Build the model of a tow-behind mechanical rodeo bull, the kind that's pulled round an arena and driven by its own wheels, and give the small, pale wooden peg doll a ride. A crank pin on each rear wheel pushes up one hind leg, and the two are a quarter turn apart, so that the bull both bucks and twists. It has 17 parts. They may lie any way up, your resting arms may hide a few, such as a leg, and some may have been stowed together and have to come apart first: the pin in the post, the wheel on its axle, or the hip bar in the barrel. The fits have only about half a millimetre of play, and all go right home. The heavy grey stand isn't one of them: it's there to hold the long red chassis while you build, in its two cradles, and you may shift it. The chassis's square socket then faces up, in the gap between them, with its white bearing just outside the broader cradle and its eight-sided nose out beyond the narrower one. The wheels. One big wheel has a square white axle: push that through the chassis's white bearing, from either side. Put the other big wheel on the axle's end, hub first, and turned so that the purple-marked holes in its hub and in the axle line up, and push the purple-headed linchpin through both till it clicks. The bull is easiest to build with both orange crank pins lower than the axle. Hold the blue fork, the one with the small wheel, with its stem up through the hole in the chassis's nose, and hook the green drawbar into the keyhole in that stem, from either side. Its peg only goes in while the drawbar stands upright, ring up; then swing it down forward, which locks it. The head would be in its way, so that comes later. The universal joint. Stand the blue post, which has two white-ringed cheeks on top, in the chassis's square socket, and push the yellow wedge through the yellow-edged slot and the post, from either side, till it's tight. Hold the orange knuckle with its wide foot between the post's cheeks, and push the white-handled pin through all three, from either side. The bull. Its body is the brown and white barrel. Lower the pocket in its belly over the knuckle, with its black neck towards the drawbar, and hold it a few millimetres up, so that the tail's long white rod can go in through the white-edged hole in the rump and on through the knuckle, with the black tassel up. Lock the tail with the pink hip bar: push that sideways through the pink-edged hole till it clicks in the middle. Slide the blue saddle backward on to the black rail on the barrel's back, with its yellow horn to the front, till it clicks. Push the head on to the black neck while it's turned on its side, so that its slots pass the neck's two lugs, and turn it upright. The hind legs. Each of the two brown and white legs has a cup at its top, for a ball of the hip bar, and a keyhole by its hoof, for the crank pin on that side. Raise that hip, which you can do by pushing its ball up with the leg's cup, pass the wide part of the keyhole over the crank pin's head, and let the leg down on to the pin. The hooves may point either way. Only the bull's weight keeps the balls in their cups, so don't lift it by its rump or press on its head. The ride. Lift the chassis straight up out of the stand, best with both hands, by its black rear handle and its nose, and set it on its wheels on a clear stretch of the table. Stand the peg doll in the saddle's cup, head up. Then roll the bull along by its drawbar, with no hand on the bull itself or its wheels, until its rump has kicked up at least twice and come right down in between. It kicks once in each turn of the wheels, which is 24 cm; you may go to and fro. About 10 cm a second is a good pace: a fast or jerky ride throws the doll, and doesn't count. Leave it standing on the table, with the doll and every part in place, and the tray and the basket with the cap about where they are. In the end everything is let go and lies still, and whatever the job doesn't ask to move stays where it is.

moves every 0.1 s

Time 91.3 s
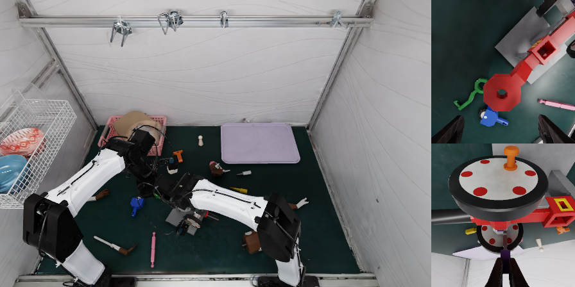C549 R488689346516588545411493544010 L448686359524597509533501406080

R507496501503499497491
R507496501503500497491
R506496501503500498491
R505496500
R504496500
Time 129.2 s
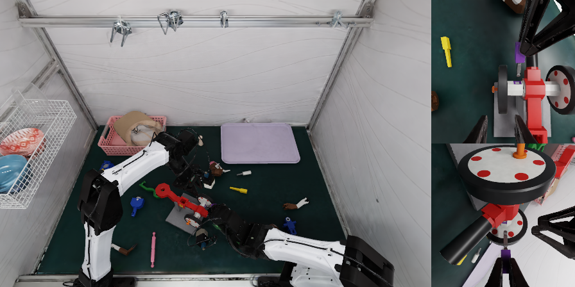C549 R500692341462555574444423529010 L486691355544587478455500411028

L504496496
L503495498
L501495499
L500496500
L500496500
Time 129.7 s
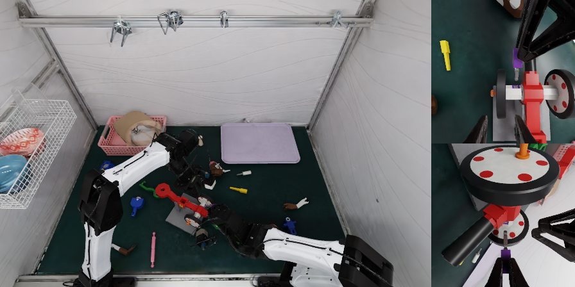C549 R500693341463556574443423529010 L487691354545586477455500411028

L500497500
L500497500
L500498500
L499499500
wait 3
L506506503501500499500
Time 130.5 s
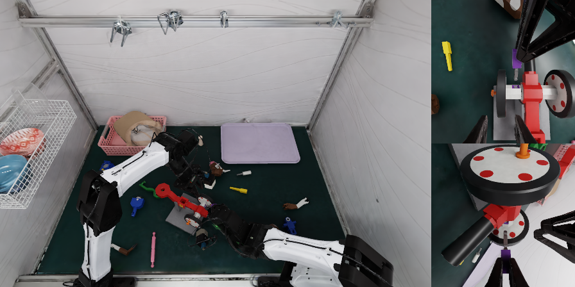C549 R500693341463556574443423529010 L487690354546586478455501411028

L512510505503499498500
L514515502503499499500
L513518499
L508514498500500500500
L504510500
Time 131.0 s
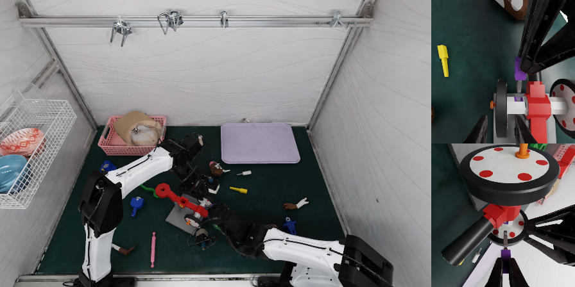C549 R500693341463556574443423529010 L491695353547586478454502411028

L502507502
L501507500
L501505500499500501500
L500503499
L501502500500501501472
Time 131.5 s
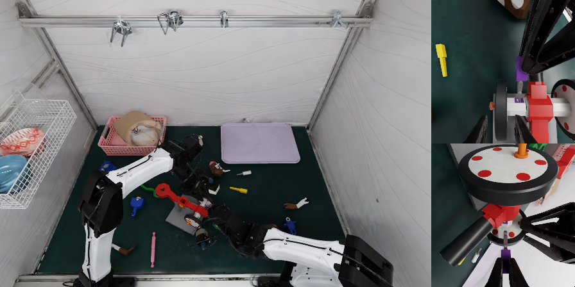C549 R500693341463556574443423529010 L491696352547586478455502411020

L501502500500501501472
L501502501500501501489
L501502501500501501489
L501502501500500501489
L503500502498501495490
L504498503497502488490
R502503499498501495491 L504497503494503481490
R504505498495502490491 L505496501490503475490
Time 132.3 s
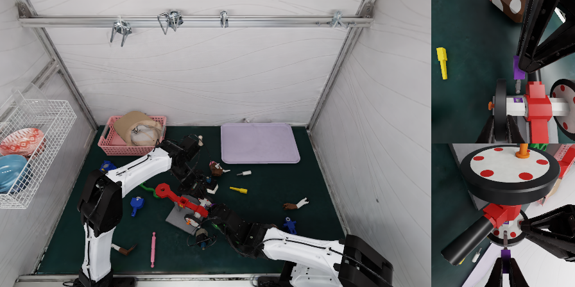C549 R500693341464557574442424530010 L491696353552581474454502411012

R503505499493502486491 L504496501489503473490
R503506498492502483491 L503496500489503472490
R503506497491502483491 L503498500490503475490
R503507496490502483491 L502499500490502477490
R502505497492502487491 L501501501492501483490
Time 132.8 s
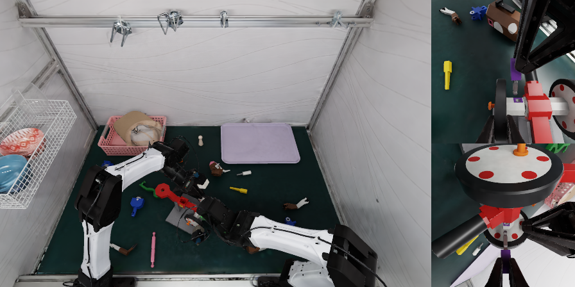C549 R498691343476568569430438536010 L489697353569564465453502412012

R500504497494501491491 L500502500493500487490
R501504497496501494491 L500503500495500492490
R500503497497501496491 L500504500496499495490
R499502498498501498491 L500504500496499496490
R499501499499500500491 L500504500496499496490
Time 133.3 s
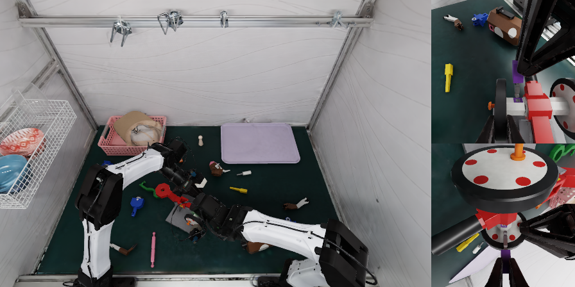C549 R496691343480571567427443538010 L489697353571560464453503412011

R500502498 L500503500496499497490
R501503498 L500503500496499497490
R501503498 L500503500496499497490
R501503498 L500503500497499497490
R501503498 L500503500498500498490
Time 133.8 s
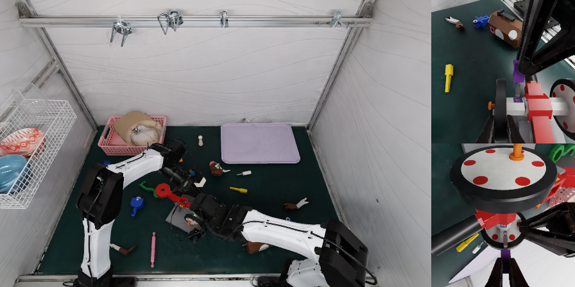C549 R496690343480571567427443538010 L489697354573558463454501411011

R501503498 L501502499
R501503498 L501502499
R501503498 L500502500
R501503498 L499502501
R501502498
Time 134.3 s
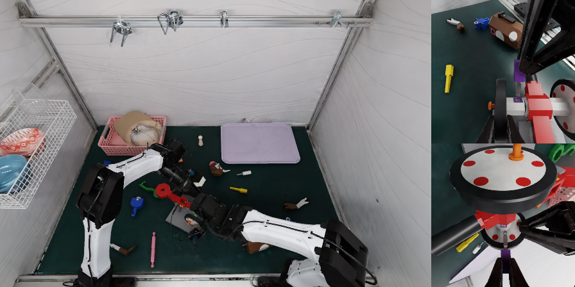C549 R496690343480571567427443539010 L489697354574556463455501411011

R501502498
R501502498
hold
hold
hold
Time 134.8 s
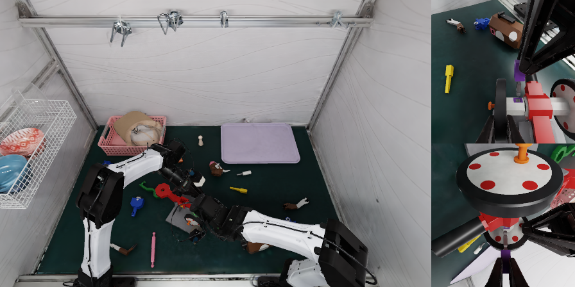C549 R497691343480572566427444539010 L489697354574556463455501411011

hold
hold
R498499501
R496499502501500501491 L499501500
R496500502 L499502499
R497501503500500500491 L498502499
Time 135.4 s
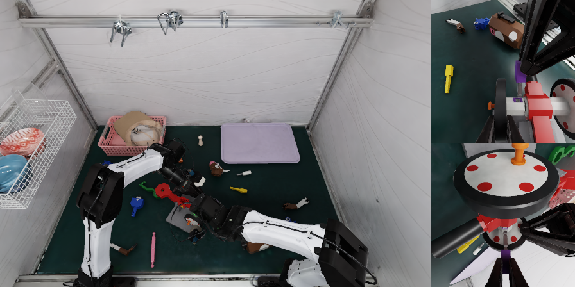C549 R496691343479572567427443539010 L489697354574556463454501411011

R498502502 L498502499
R499502502 L498501499
R499502502 L499501499
R499502502 L499502499
R499502502 L498502499
R499502502 L498502499
R499501502 L499501499
R499499502 L499501499
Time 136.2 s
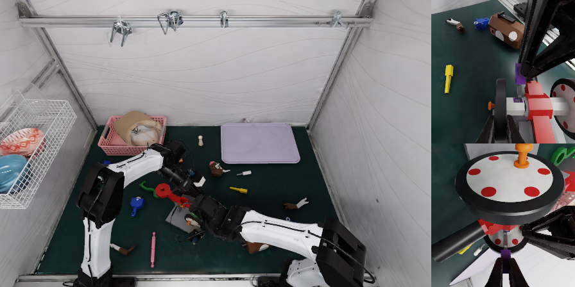C549 R496692343480572566427444539010 L489698354574556463454501411011

R499497502 L499501499
R498497501 L498501499
R498497501 L499501499
R498497501 L499501499
R499498501
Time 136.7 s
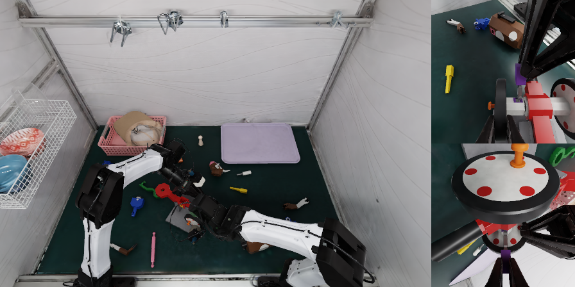C549 R495692343479572566427444539010 L489698354574556463454502411011

hold
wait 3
L499500498
R500501500500500501491 L499500497
R501501500 L498501496
R501502499 L497501495
